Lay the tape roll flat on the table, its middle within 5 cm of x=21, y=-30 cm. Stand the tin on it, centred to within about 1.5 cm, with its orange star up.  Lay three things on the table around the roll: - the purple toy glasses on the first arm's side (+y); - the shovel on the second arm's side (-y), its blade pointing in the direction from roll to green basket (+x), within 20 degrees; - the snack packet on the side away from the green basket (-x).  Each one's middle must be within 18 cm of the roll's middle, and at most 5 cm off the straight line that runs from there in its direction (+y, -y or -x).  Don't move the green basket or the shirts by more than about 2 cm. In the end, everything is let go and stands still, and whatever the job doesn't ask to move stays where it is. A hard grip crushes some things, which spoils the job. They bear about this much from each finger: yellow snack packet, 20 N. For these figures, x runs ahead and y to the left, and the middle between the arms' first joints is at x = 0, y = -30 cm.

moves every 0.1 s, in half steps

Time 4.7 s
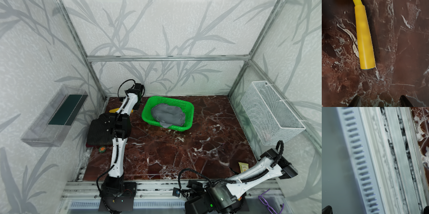C550 R529699269465593514526495597092 L443700422472590533515470594040

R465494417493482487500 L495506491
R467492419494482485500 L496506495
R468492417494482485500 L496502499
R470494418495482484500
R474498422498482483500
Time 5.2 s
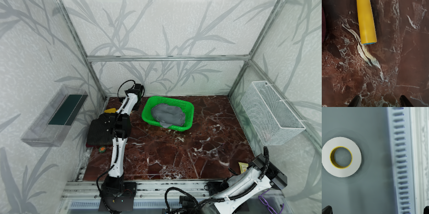C550 R519698250471596505511498599092 L443701421471591531514472595040

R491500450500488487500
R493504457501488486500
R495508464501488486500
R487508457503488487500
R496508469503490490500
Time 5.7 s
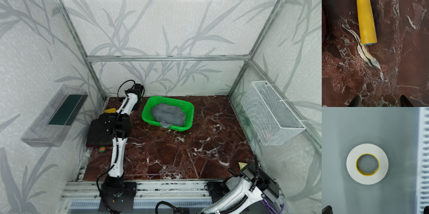C550 R514700240476597503505499600092 L443701421471591531514472595040

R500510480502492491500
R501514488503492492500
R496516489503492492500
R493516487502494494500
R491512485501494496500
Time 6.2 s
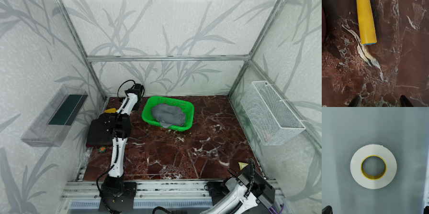C550 R513703238479598503502497600092 L443701421471591531514472595040

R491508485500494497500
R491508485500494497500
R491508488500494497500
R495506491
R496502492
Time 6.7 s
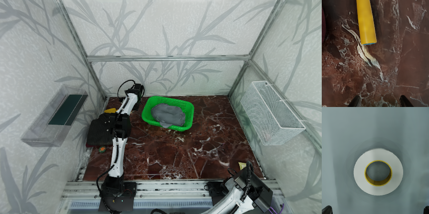C550 R512706237480598502501498600092 L443701421471591531514472595040

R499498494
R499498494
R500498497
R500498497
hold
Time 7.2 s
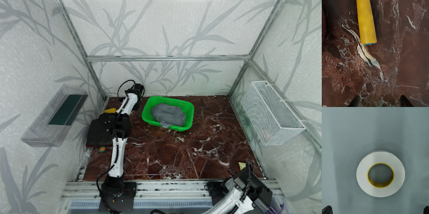C550 R511705236479598501500499600092 L443701421471591531514472595040

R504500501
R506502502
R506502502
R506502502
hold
